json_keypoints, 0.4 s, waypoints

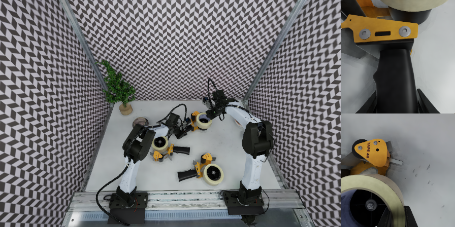R 488 -192 114, 39 18 -90, 54 -84 7, 18. L 413 -18 26, 31 -61 -73, -89 -45 0, 47. Camera -115 77 881, 63 0 -78, -1 -100 -1
{"right": {"points": [441.8, -213.3, 222.8, 478.1, -176.2, 112.9, 498.6, -208.1, 115.5]}, "left": {"points": [375.4, 55.1, 113.8, 382.4, -33.2, 26.1, 442.6, -2.7, 26.1]}}

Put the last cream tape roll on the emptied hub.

{"right": {"points": [441.3, -214.1, 195.7, 480.9, -185.7, 85.6, 491.7, -202.5, 86.9]}, "left": {"points": [374.8, 54.1, 114.1, 386.6, -31.7, 26.2, 437.6, -5.4, 26.1]}}
